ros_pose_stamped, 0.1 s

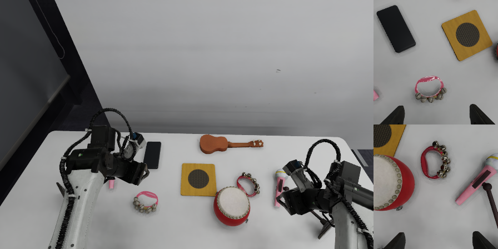R 219 -291 198, 42 24 -87, 37 -93 -8, 70. L 277 218 244, 40 -32 -86, -43 -89 13, 71. Camera -50 38 840, 67 2 -74, 3 -100 0
right_pose: {position: {x: 0.2185, y: -0.2911, z: 0.1978}, orientation: {x: -0.952, y: -0.173, z: -0.237, w: 0.084}}
right_gripper: {position: 0.0702}
left_pose: {position: {x: 0.2771, y: 0.2184, z: 0.2439}, orientation: {x: 0.943, y: -0.199, z: 0.239, w: 0.119}}
left_gripper: {position: 0.0706}

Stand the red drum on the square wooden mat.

right_pose: {position: {x: 0.2115, y: -0.2783, z: 0.1777}, orientation: {x: -0.914, y: -0.265, z: -0.286, w: 0.117}}
right_gripper: {position: 0.0697}
left_pose: {position: {x: 0.2810, y: 0.1899, z: 0.2397}, orientation: {x: 0.906, y: -0.284, z: 0.273, w: 0.155}}
left_gripper: {position: 0.0701}
